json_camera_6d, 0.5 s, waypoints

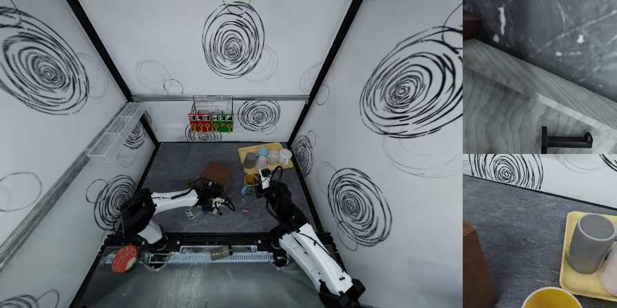R 132 127 718, -37 -47 80, 92 -29 26, 30. L -121 303 856, 8 44 89, -4 90 -44, 17. Camera 892, 1 -64 -77
{"right": {"position": [0.132, 0.127, 0.718], "rotation": [-0.111, -0.831, -0.546, 0.921, -0.292, 0.258], "gripper": 0.030}, "left": {"position": [-0.121, 0.303, 0.856], "rotation": [0.996, -0.004, -0.092, -0.036, 0.899, -0.437], "gripper": 0.017}}

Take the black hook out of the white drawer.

{"right": {"position": [0.132, 0.127, 0.718], "rotation": [-0.111, -0.831, -0.546, 0.920, -0.293, 0.259], "gripper": 0.030}, "left": {"position": [-0.122, 0.313, 0.866], "rotation": [0.996, -0.009, -0.088, -0.030, 0.899, -0.437], "gripper": 0.016}}
